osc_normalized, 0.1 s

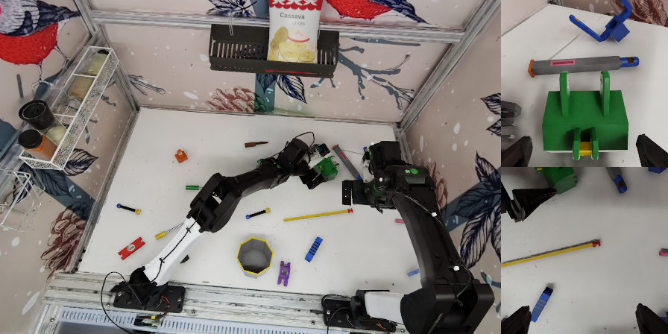R 285 -288 194, 26 0 -96, 0 -100 0, 89. L 470 -208 52, 36 -78 -51, -91 -42 0, 89. Camera -92 14 935, 53 3 -85, 8 -100 1

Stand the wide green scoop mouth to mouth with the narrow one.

[0.000, 0.000, 0.000, 0.000, 0.000, 0.000, -1.00, 0.011, -0.004, -0.018, 0.000, 0.000, 0.000, -1.00]
